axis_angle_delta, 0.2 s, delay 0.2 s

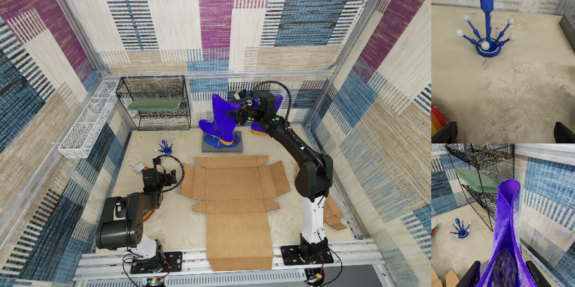R 559 -31 309, 57 79 -23, 80 -59 -2, 43. L 390 311 59, 87 -7 -49, -3 -100 9, 93. Camera -104 67 878, 63 -2 -77, -4 -100 -1

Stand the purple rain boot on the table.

right position: -4.1 -5.6 2.5; rotation: -0.10 -0.17 -0.98 5.4; gripper: 0.0
left position: 0.0 0.0 0.0
